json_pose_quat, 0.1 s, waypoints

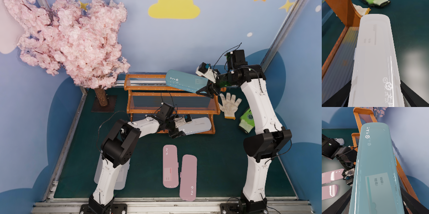R 462 -123 322, 38 68 -63, 92 -33 20, 71. L 400 -65 50, 22 -72 -66, -98 -17 -14, 71. Camera -117 72 877, 63 -2 -78, -1 -100 2
{"right": {"position": [0.462, -0.123, 0.322], "rotation": [0.167, -0.713, -0.555, -0.394], "gripper": 0.071}, "left": {"position": [0.400, -0.065, 0.050], "rotation": [0.213, 0.679, -0.609, 0.351], "gripper": 0.071}}

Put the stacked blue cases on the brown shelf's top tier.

{"right": {"position": [0.469, -0.122, 0.307], "rotation": [0.167, -0.716, -0.556, -0.389], "gripper": 0.031}, "left": {"position": [0.402, -0.070, 0.044], "rotation": [0.211, 0.683, -0.605, 0.349], "gripper": 0.031}}
